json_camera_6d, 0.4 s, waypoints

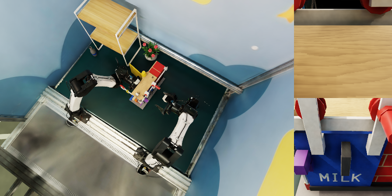R 91 11 849, -76 -47 44, 58 -79 17, 91. L -20 -52 906, 80 58 -12, -60 78 -18, 20. Camera 1007, 1 -21 -98
{"right": {"position": [0.091, 0.011, 0.849], "rotation": [-0.272, -0.386, -0.882, 0.584, -0.794, 0.167], "gripper": 0.091}, "left": {"position": [-0.020, -0.052, 0.906], "rotation": [0.011, -0.213, -0.977, -0.597, 0.782, -0.177], "gripper": 0.020}}

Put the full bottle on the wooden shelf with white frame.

{"right": {"position": [0.091, 0.011, 0.849], "rotation": [-0.272, -0.388, -0.881, 0.585, -0.793, 0.168], "gripper": 0.092}, "left": {"position": [-0.134, -0.150, 0.893], "rotation": [0.002, -0.226, -0.974, -0.312, 0.925, -0.215], "gripper": 0.000}}
